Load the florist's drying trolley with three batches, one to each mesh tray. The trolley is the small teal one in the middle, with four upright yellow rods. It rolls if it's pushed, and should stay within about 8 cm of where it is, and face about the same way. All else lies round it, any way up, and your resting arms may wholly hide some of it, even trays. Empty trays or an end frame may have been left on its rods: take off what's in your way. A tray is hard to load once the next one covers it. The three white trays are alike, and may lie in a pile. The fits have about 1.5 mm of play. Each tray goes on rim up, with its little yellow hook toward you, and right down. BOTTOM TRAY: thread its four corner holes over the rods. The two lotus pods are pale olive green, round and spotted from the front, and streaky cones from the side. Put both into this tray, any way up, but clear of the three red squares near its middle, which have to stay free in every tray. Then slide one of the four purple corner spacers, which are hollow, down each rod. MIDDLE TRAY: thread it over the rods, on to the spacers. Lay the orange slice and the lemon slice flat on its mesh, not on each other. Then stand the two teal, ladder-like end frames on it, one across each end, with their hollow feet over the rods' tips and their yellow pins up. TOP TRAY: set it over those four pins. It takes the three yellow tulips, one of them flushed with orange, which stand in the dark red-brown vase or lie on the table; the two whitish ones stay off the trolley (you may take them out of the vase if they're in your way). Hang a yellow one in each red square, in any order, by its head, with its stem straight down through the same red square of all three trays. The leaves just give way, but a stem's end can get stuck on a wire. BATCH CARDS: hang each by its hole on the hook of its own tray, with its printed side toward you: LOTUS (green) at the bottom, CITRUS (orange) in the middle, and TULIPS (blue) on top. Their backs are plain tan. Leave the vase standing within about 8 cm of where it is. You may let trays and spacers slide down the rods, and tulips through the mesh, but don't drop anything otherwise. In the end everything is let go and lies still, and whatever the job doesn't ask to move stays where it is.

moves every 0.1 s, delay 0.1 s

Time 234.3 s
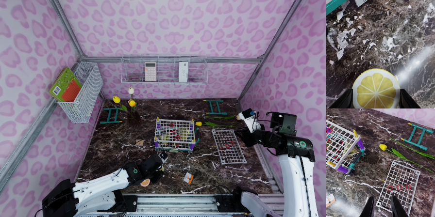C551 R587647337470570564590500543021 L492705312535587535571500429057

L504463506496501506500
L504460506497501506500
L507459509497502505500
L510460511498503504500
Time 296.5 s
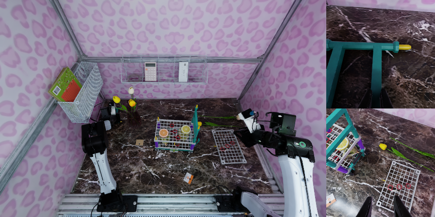C551 R587647337470571564591500542027 L406718416495562578600500507012

L500500500500500500489
L500500500500500500489
L500497499
L500494498499500499490
L500487497498500499490
L501479496
L500471497
L500462499501500500490
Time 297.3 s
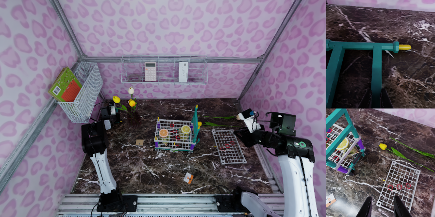C551 R587647337470571564591500542027 L406718416495564577600500507012

L500464500
L499466502504500501490
L499470503505500501490
L499472503505500501490
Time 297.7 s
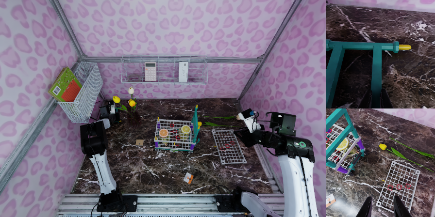C551 R587647337470570565591500542027 L406716415495566575600499507012

L498472504505500501490
L499472504505500501490
L498474504505500501490
L499481504504500501490
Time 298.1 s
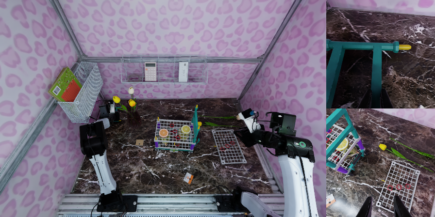C551 R587647337470570565591500542027 L406712415495565576600499507012

L499491502
hold
L500505499
L500504499
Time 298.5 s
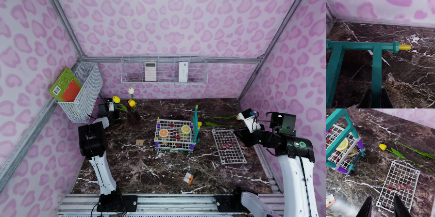C551 R587647337470570565591500542027 L406708416495562578600500507012

L500504499
L501504499
L501504499
L501504499
L500504499
L500504499
L500504499
L501504499
L501504499
L501504499
L500503499
L500504499
L500503499
L502498492498498500490
L503493484497497500490
L505483472496495500490
L507467465497493501490
L508457463499493502490
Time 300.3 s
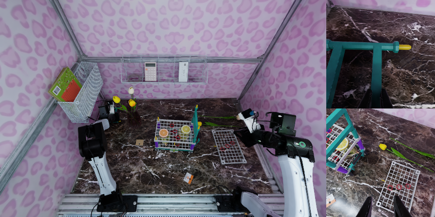C551 R587647337470570565591500542027 L407710410494567574600499509012

L508458462500493502490
L505472469499494502490
L504484465496493501490
L505488462495493501490
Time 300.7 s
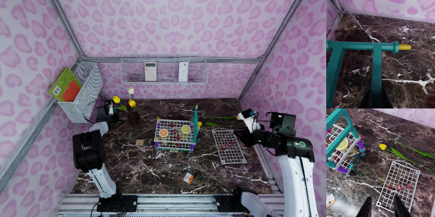C551 R587647337470570565591500542027 L411698400490565575599499513012

L505490464495494501490
L505485463497494502490
L505485462497494502490
L504490464497494502490
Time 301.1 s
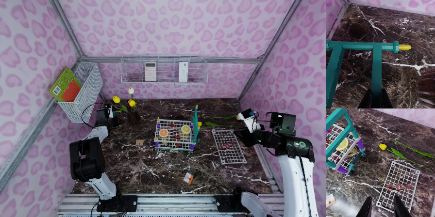C551 R587647337470570565591500542027 L413695389487568573598500518012

L505491462496494502490
L504494459496494502490
L504496463496494502490
L505497461497494501490
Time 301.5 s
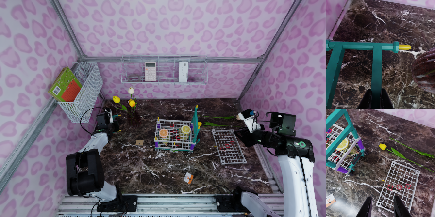C551 R587647337470570565591500542027 L416693377484569571598501521012

L506497460497494500490
L505500465497495500490
L509494469499495497490
L514491472502495494490
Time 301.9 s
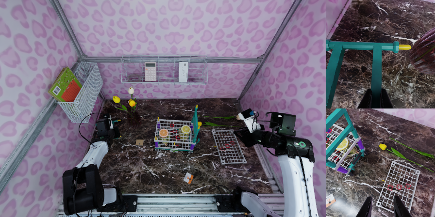C551 R587647337470570565591500542027 L418692367482569570597500525012

L523483474505495489490
L528474478507496486490
L531468484509498483490
L532467485509499481490
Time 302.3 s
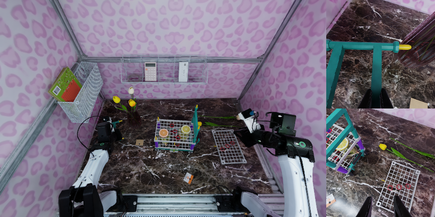C551 R587647337470570565591500542027 L425685360487565575596488527012

L533468483508500480490
L535468482508501479490
L534468480508502478490
L533467478507502478490
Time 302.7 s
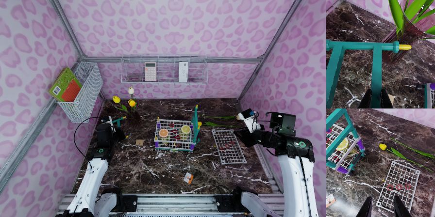C551 R587647337470570565591500542027 L436673356500556583592467522012

L532468476506503477490
L532469474505504477490
L531469472505504477490
L530468470505505477490
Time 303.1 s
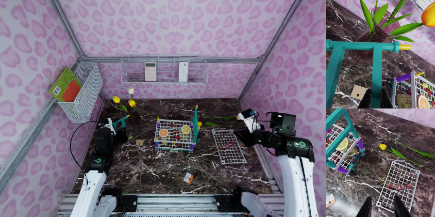C551 R587647337470570565591500542027 L446663349514546588583446515012

L529466470505506477490
L526465471505506477490
L526462480506507476490
L525457488507507476490
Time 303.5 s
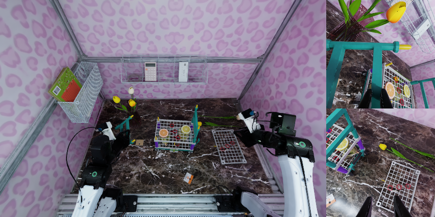C551 R587647337470570565591500542027 L455653341530534589569428504012

L526456503507507475490
L527456514507507475490
L529458523506507475490
L530459527505507475490
